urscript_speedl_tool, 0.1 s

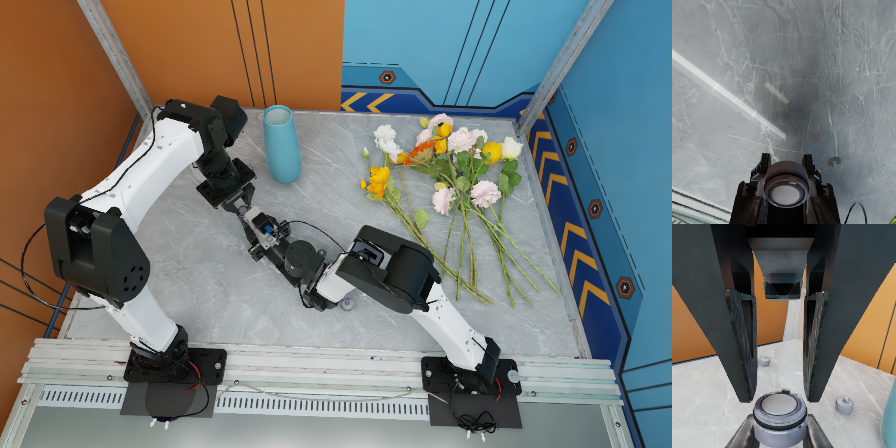R -180 712 441, -69 -16 71, 73 -11 68, 25. L -186 676 442, 15 99 -1, 72 -10 69, 26. Camera 837, 2 86 51, 100 -2 0

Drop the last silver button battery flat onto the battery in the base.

speedl(in_tool([0.000, 0.000, 0.000, 0.00, 0.00, 0.00]), a=5) # right
rq_move(255) # right
speedl(in_tool([0.002, 0.017, -0.051, -0.07, 0.04, 0.01]), a=5) # left
rq_move(185) # left
